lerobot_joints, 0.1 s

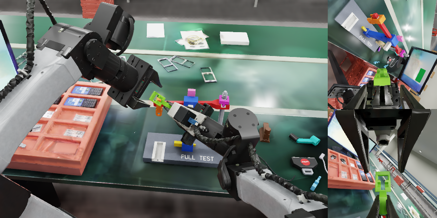R joints 17 56 21 47 -40 -34, 258 -5 297, 52 84 16, 58 -48 66, 10. L joints -24 72 90 -69 15 -78, 257 37 333, 46 -49 -74, 57 -48 67, 50. Camera -262 -45 730, 76 8 -64, 10 -99 0
{"right_j1.pos": 17.4, "right_j2.pos": 55.8, "right_j3.pos": 20.8, "right_j4.pos": 46.6, "right_j5.pos": -40.0, "right_j6.pos": -34.1, "right_grip.pos": 11, "left_j1.pos": -24.4, "left_j2.pos": 71.6, "left_j3.pos": 90.1, "left_j4.pos": -68.8, "left_j5.pos": 15.1, "left_j6.pos": -77.7, "left_grip.pos": 54}

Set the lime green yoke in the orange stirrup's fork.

{"right_j1.pos": 17.4, "right_j2.pos": 55.8, "right_j3.pos": 20.8, "right_j4.pos": 46.6, "right_j5.pos": -40.0, "right_j6.pos": -34.1, "right_grip.pos": 0, "left_j1.pos": -24.9, "left_j2.pos": 72.1, "left_j3.pos": 87.9, "left_j4.pos": -66.3, "left_j5.pos": 13.7, "left_j6.pos": -78.0, "left_grip.pos": 54}
